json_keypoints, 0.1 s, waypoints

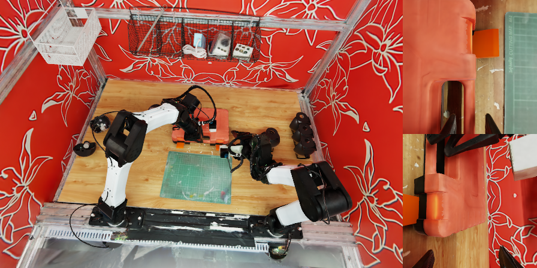R 339 -140 101, 76 50 -40, 47 0 88, 61. L 356 3 59, -1 -50 -87, -100 0 1, 28. Camera -153 -9 897, 54 1 -84, 6 -100 2
{"right": {"points": [246.9, -200.3, 149.3, 319.6, -140.0, 64.8, 357.6, -139.8, 136.9]}, "left": {"points": [357.1, 63.1, 162.9, 332.0, 3.2, 59.2, 380.2, 3.3, 58.7]}}

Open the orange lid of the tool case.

{"right": {"points": [246.5, -200.5, 148.4, 319.3, -140.0, 64.4, 356.9, -140.1, 135.2]}, "left": {"points": [356.7, 63.7, 150.0, 332.1, 3.3, 46.3, 381.4, 3.2, 46.4]}}
